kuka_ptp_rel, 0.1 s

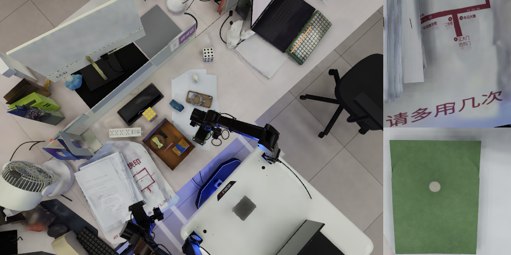R joints 19 113 90 -64 -7 -84, 354 -156 73, -3 13 -99, 97 24 0, 88. L joints 13 76 71 -66 12 35, 283 331 183, 33 -12 -93, -40 -92 -2, 87. Camera 307 0 1279, 9 -10 -99, -73 -69 0

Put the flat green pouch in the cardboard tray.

R: GRIP(87.8)
L: PTP_REL {A1 0.91, A2 -0.15, A3 -0.17, A4 -0.19, A5 0.23, A6 0.95}
L: GRIP(87.8)
